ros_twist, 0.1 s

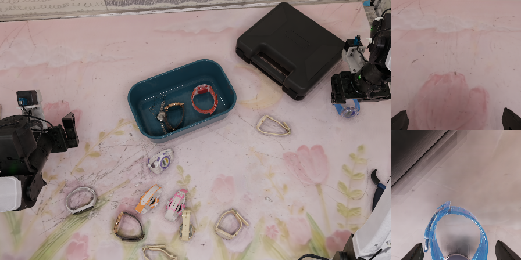R 406 -412 37, 16 0 -99, 2 -100 0, 68. L 380 304 61, 86 2 -52, 3 -100 1, 89. Camera -20 -24 813, 42 -1 -91, -6 -100 -2

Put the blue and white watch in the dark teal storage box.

right_twist: {linear: {x: -0.005, y: 0.005, z: -0.013}, angular: {x: -0.03, y: 0.05, z: 0.02}}
right_gripper: {position: 0.060}
left_twist: {linear: {x: 0.000, y: 0.000, z: 0.000}, angular: {x: 0.00, y: 0.00, z: 0.00}}
left_gripper: {position: 0.089}
